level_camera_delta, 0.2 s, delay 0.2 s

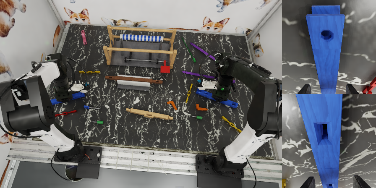R 395 769 326, 23 97 -10, 40 0 92, 48. L -368 769 320, -24 97 -8, 29 -1 -96, 46. Camera 801, 1 92 40, 100 -1 0

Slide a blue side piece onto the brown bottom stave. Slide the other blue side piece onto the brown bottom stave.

R503516497501500499500 L496516499500500501501
